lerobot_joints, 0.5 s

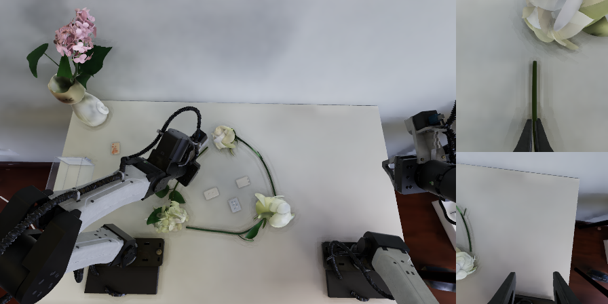R joints -8 48 64 -76 -8 -13, 184 -311 239, 51 7 -86, 13 -99 0, 39. L joints -31 81 28 -7 2 7, 250 154 18, 41 -28 -87, -61 -79 -3, 4. Camera -1 48 786, 35 0 -94, 2 -100 1
{"right_j1.pos": -7.5, "right_j2.pos": 47.7, "right_j3.pos": 63.6, "right_j4.pos": -75.7, "right_j5.pos": -7.8, "right_j6.pos": -13.1, "right_grip.pos": 42, "left_j1.pos": -31.3, "left_j2.pos": 81.1, "left_j3.pos": 28.2, "left_j4.pos": -7.4, "left_j5.pos": 1.9, "left_j6.pos": 6.6, "left_grip.pos": 4}

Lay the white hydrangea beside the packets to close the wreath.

{"right_j1.pos": -7.5, "right_j2.pos": 47.7, "right_j3.pos": 63.6, "right_j4.pos": -75.7, "right_j5.pos": -7.8, "right_j6.pos": -13.1, "right_grip.pos": 43, "left_j1.pos": -32.6, "left_j2.pos": 81.9, "left_j3.pos": 27.9, "left_j4.pos": -3.0, "left_j5.pos": 2.2, "left_j6.pos": 3.6, "left_grip.pos": 0}
